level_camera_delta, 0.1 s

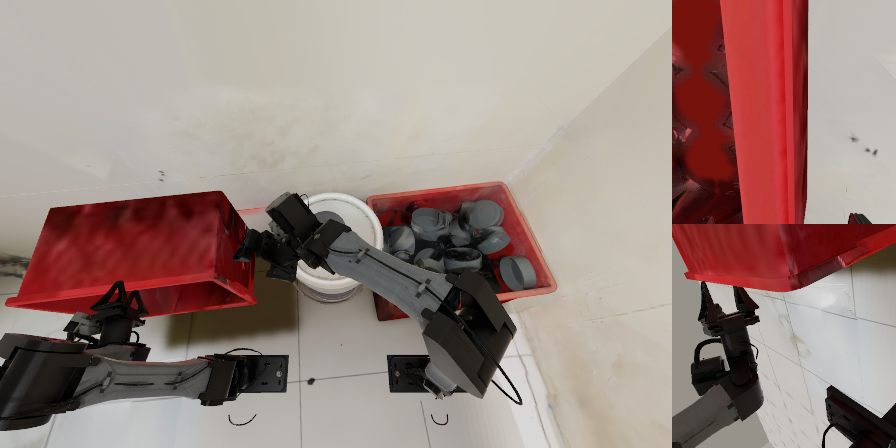R -186 564 173, -80 59 -14, 60 78 -18, 92. L -555 681 142, -25 16 95, -1 -99 17, 61. Camera 728, 0 90 44, 100 0 0

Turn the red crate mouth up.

R500500500500500500500 L483506509500494497487
